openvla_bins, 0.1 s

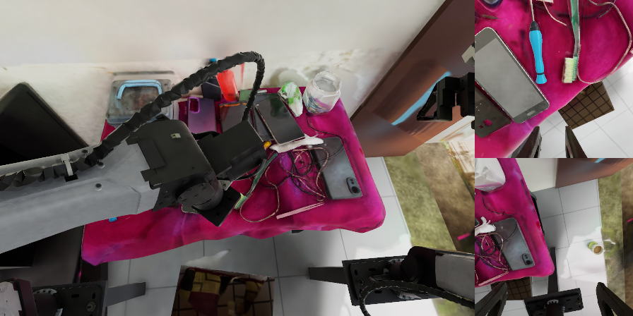R 371 -67 424, 0 20 98, 99 15 -3, 92. L -45 86 482, 7 34 94, 80 54 -26, 26. Camera 558, 4 -41 -91

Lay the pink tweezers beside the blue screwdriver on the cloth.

128 128 128 128 128 128 253 149 130 128 130 137 146 71
